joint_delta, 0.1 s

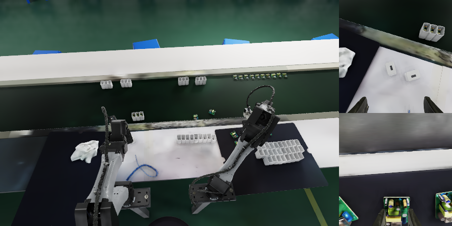R joints -42 129 90 -47 -2 -40, 324 -483 29, 8 -1 -100, -4 -100 1, 27. L joints -2 55 34 -30 -14 -16, 269 232 178, 62 22 -75, 33 -94 -1, 66. Camera -157 8 984, 56 -3 -83, -7 -100 -1

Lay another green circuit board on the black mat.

R495507514496488496522 L500500500500500500501
